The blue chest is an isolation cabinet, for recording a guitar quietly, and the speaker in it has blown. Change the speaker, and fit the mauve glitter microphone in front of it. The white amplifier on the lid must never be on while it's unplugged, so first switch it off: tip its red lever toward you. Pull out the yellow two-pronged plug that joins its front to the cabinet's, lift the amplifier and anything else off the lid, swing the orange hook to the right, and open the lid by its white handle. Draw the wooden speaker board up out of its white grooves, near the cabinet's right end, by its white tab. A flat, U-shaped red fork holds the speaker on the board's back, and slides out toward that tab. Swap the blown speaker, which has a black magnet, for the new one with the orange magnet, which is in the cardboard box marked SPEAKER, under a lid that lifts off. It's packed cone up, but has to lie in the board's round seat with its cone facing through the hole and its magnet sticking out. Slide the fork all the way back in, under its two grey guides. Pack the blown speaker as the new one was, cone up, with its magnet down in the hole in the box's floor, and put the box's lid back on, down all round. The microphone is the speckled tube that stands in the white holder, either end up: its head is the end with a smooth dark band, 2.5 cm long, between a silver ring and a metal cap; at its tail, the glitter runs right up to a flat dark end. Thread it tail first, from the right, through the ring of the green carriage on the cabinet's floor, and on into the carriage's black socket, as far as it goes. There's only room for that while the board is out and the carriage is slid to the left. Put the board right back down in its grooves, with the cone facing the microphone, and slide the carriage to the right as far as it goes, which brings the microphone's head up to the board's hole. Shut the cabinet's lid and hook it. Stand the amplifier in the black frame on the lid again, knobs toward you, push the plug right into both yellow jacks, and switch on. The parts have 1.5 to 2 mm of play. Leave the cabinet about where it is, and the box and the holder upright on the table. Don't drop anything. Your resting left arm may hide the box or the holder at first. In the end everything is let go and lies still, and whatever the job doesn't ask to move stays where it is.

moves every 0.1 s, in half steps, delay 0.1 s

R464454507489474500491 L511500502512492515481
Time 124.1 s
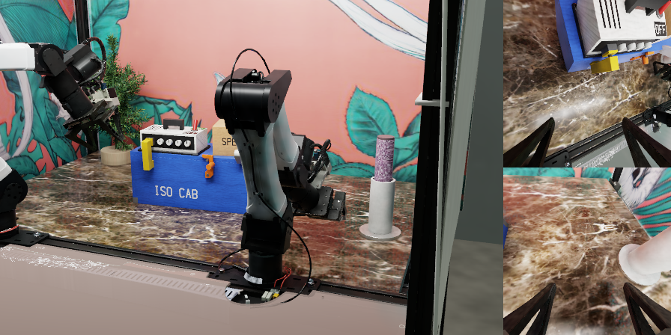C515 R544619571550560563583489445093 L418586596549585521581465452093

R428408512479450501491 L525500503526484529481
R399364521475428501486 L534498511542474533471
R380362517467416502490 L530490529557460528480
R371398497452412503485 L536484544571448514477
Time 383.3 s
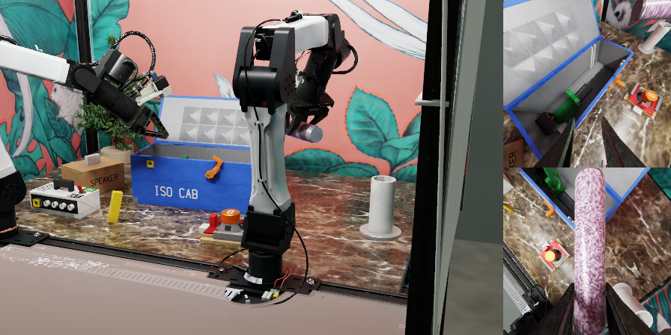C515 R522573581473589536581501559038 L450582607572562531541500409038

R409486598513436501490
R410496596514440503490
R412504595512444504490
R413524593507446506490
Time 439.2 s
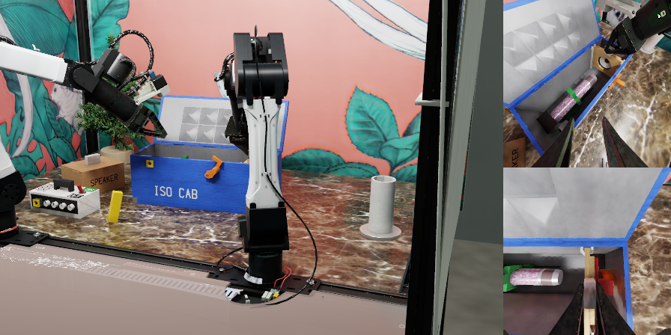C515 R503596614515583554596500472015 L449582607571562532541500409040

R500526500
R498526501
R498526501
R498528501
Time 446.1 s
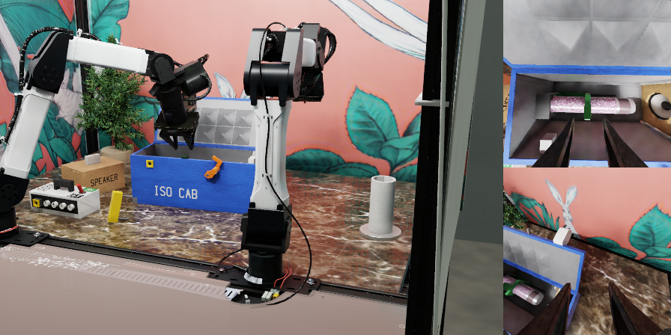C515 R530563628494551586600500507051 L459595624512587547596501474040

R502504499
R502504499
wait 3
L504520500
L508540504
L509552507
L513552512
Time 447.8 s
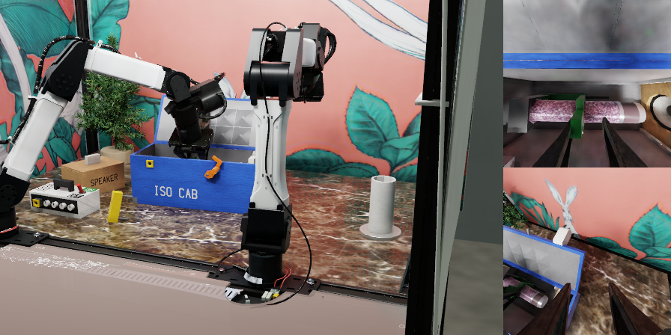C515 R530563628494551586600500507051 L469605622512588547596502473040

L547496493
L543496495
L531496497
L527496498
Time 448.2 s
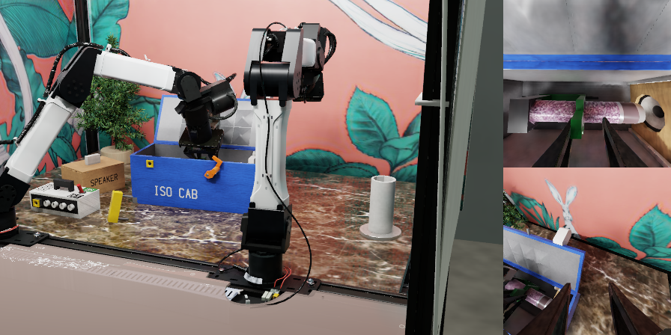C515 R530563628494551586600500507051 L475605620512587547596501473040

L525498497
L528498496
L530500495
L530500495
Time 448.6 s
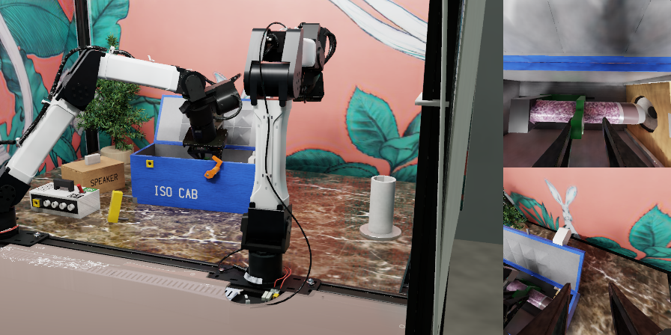C515 R530563628494551586600500507051 L477605620512587547596502473040

L530500495
L526500496
L523500498
L523498498
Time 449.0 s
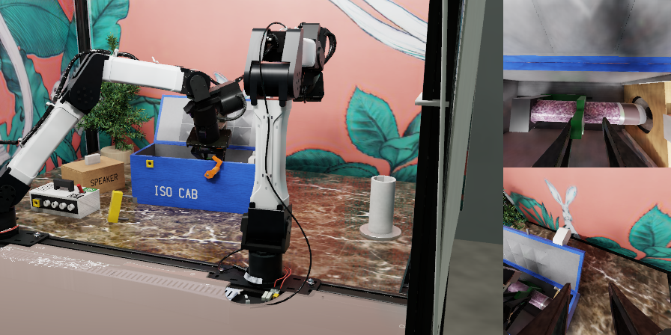C515 R530563628494551586600500507051 L479605620510587547597503474040

L523498498500502494500
L523498498500502494500
L523498498500502494500
L523498498500502494500
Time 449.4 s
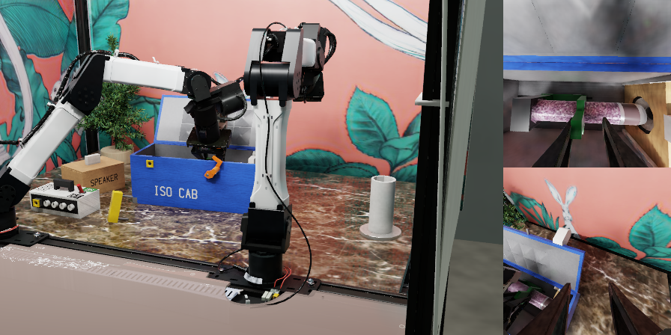C515 R530563628494551586600500507051 L478605620509588547597504474040

L523498498499504492500
L523498498501504491500
L523498498501504491500
L521498499501504491500
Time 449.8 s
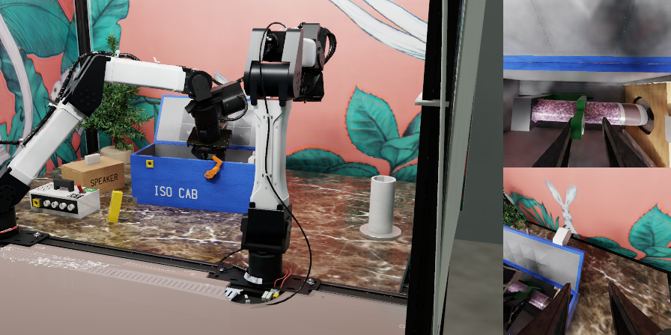C515 R530563628494551586600500507051 L479605620509588547597504475040

R471480526491516504500 L500498504501504491500
R443458553481532505500 L478496510501504491500
R415452581478544504500 L475458501499504492500
R411462581478554504500 L472410493498502494500
R449510564477554502500 L437370485497508499517
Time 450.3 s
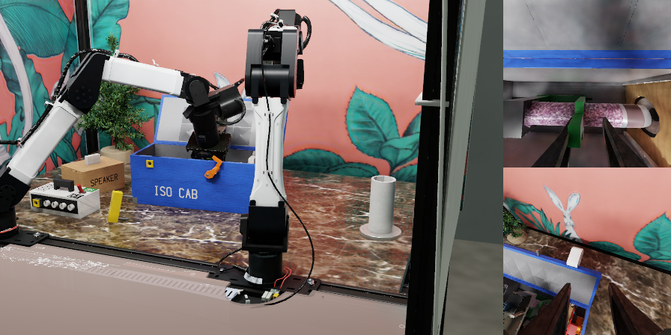C515 R518556640501555583600500499051 L479607620512587547596502473041

R487548556478550500500 L400344480496516500517
R516552526482538498500 L352356470493524505526
R527528505489526498500 L316390465490528514518
R519494489497516499500 L296460468489526521509
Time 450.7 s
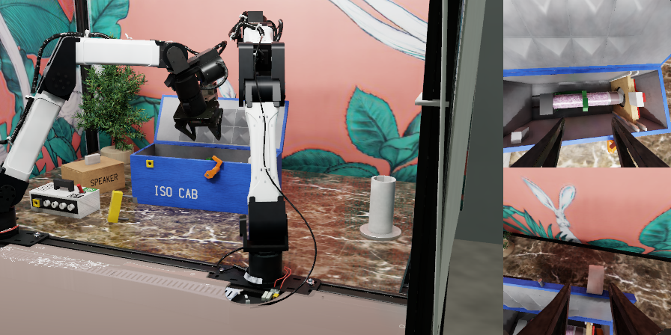C515 R510563650515564576598499481051 L471584616524585546593493464069

R512470491504510500500 L297510467488526524500
R509468495506508500500 L302546461489526523500
R507470495506506500500 L312552460493526515500
R505476496506504500500 L316550460495520510500
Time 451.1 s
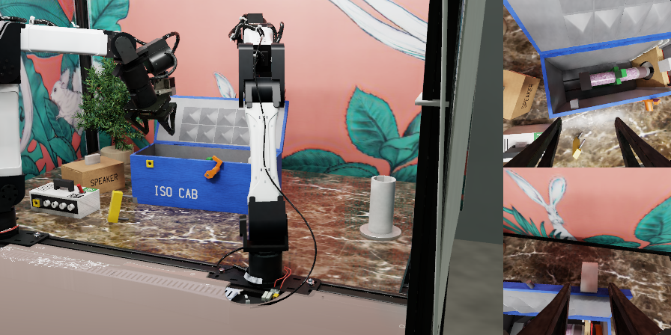C515 R512563650519564574597498476051 L439585611524589540588498453074

R503486497 L318548459498516505500
R501488497 L321550461500510504500
R499488496 L319556457498504507500
R499488496 L322560452498494507500
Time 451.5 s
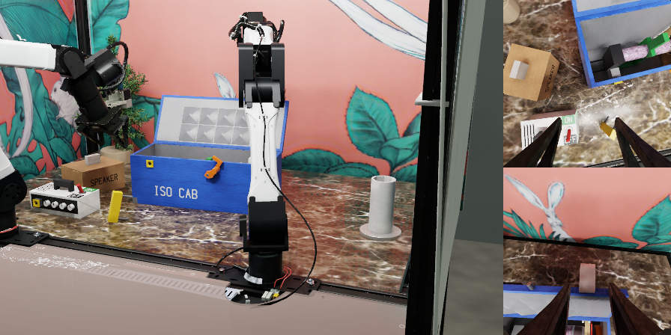C515 R513562650520564574597498475051 L411590607527587542587497451074

R499490496 L323566449496486508500
R501490497 L363580455493486509500
R499494498 L402592462490490512500
L452578464485500512500
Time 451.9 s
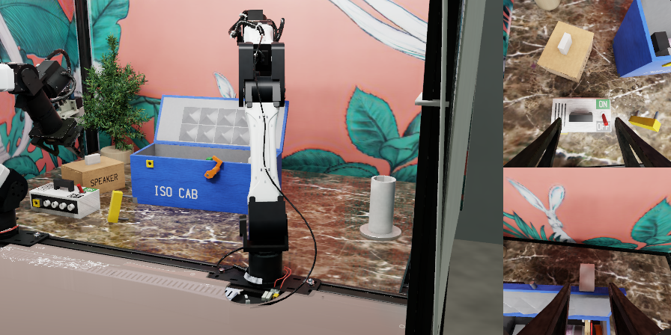C515 R513561649520563575597499475051 L390596605522584550592499462074

R499504503 L474552469486504508500
R501506502 L483524478493502503500
R501504502 L481522479493500503500
R499504503 L481524477491498505500
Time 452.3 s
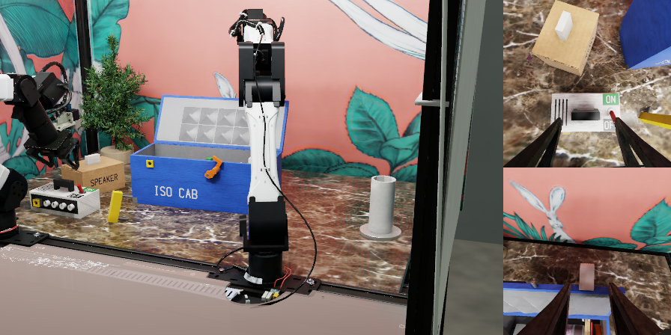C515 R513560649520563575597499475051 L388601604521585548591500460074

L479526474489498506500
L482524475489498506500
L486518480491498505500
L491512486493498503500
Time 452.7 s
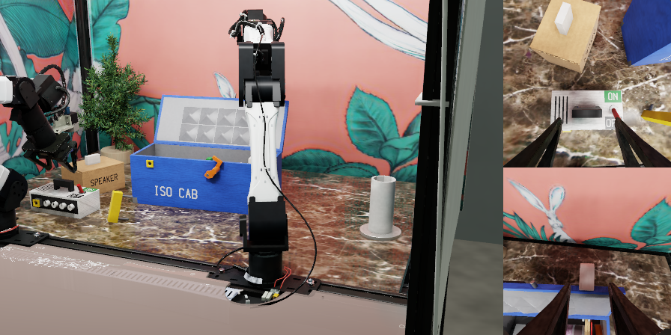C515 R513561649520563575597499475051 L386604602520587546592500460074

L495506491
L497502497
hold
hold
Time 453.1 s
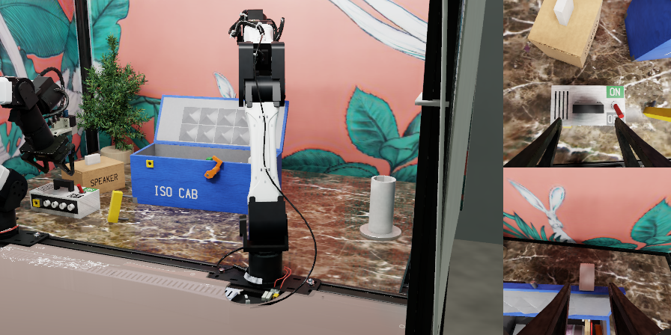C515 R513561649520563575597499475051 L386604601519588544592500461074

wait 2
R500508517
R502514527500498500500
R501518532
R501534532
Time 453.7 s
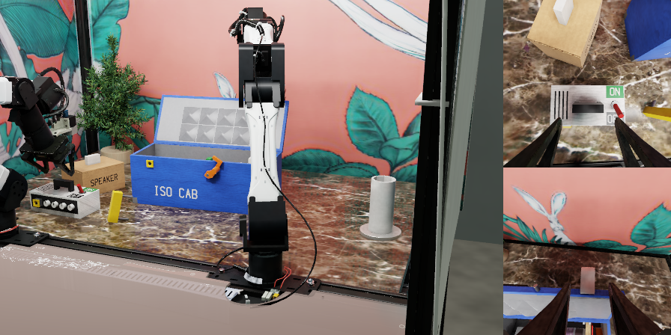C515 R513559651520561577597500475051 L386604601519588544592500461074

R502538527494496500500
R503536525494496500500
R504528516494498500500
R506526515
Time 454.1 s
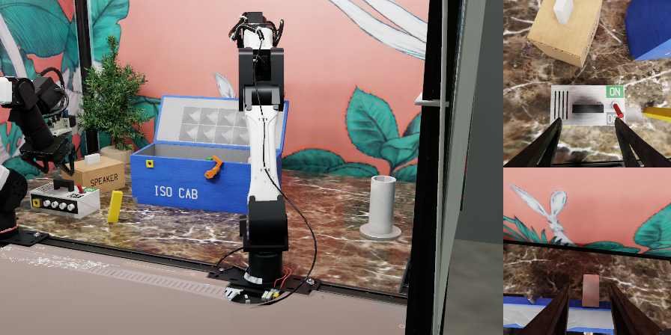C515 R513562655520561577597499475051 L386604601519588544592500461074

R508528514
R508534516494498500500
R509540514492498501500
R508536510492498501500
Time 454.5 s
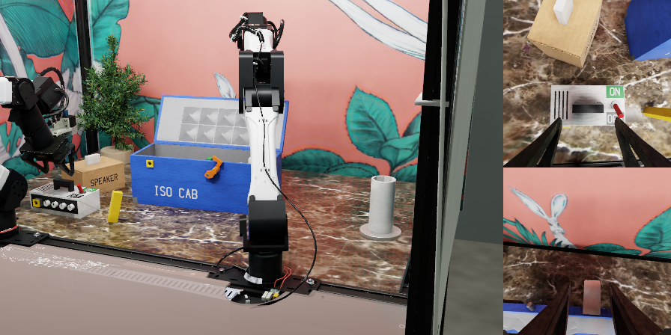C515 R513562657520561577597500476051 L386604601519588544592500461074

R505530509494500500500
R503524507
R503522507
R502522506
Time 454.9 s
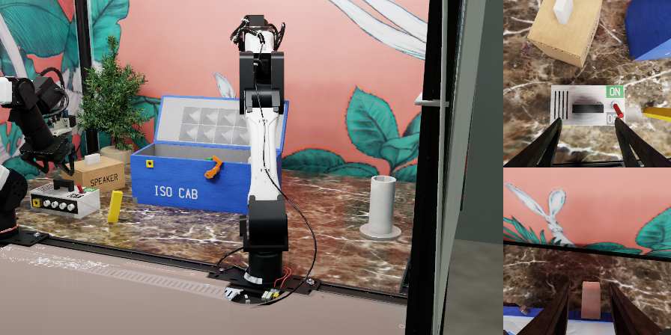C515 R513563657520561577597500476051 L386604601519588544592500461074

R502522506
R502520506
R503514503
R502508499
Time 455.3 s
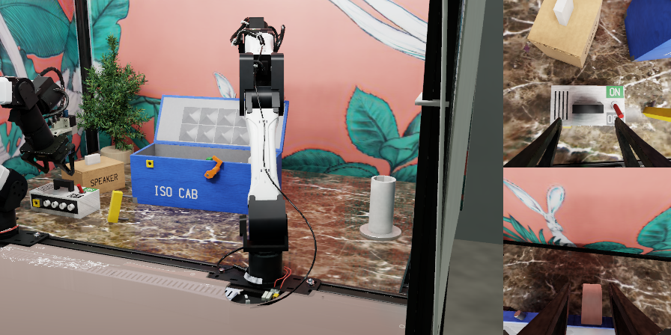C515 R513565658520562576597499476051 L386604601519588544592500461074

R503502497
R500500496
R500500496
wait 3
R501498497498500501495
R499498498498500501495
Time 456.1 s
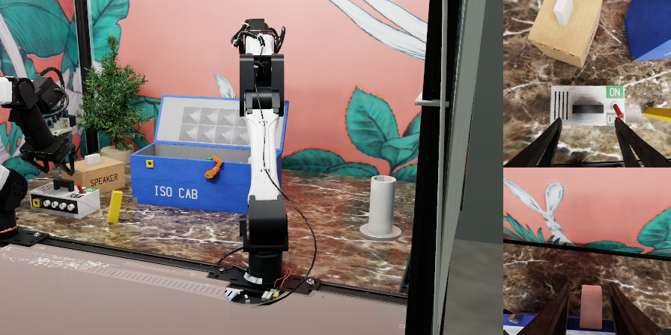C515 R514566658520563575597499476051 L386604601519588544592500461074

R499496498500500500494
R501498502502500499494
R499500503502500499494
R499500503500500500494
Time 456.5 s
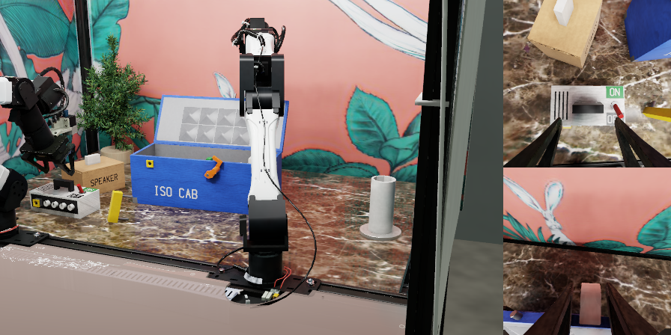C515 R514566657519564575597499476042 L386604601519588544592500461074

R499498503502500499494
R499498503502500499494
R499498503502500499494
R499500503500500500494
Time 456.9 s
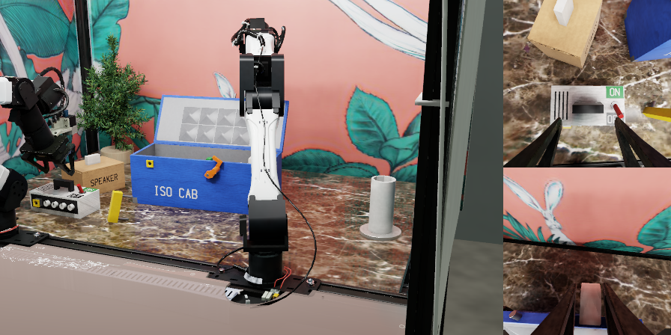C515 R514566657519563575597499476033 L386604601519588544592500461074

R499500503500498500494
R499500503500498500494
R499500503500500500494
R499500503500500500494
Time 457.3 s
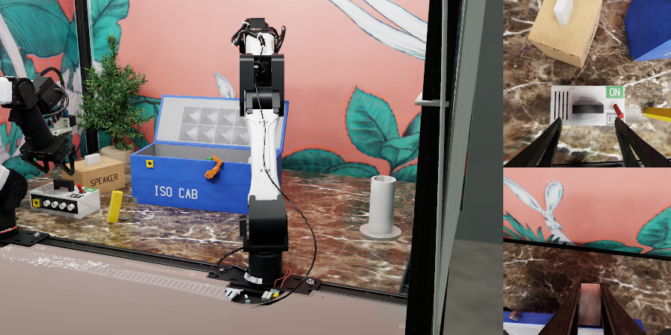C515 R514566657520563575597498476025 L386604601519588544592500461074

R498500501501500502494
R498500501501500502495
R498500501500500500495
R498500501500500500507
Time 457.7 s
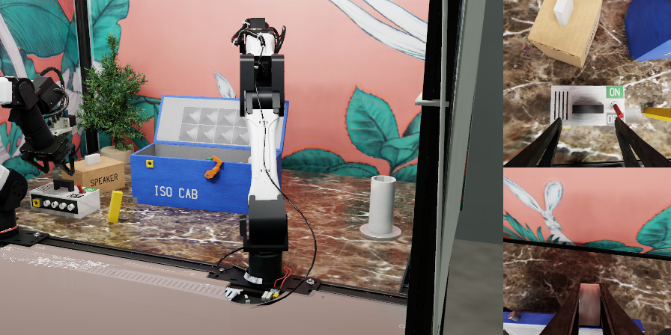C515 R514566657520563575597498476025 L386604601519588544592500461074

hold
hold
hold
R495488487506500500500
R491476471512500498500
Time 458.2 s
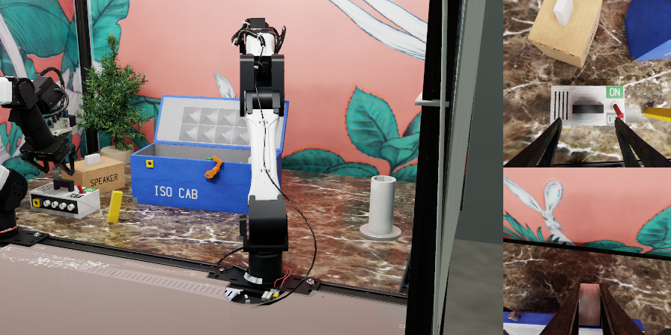C515 R514566657520563575597499476025 L386604601519588544592500461074

R490468457518500496500
R486458445517500494500
R480452418511498494500
R473448395
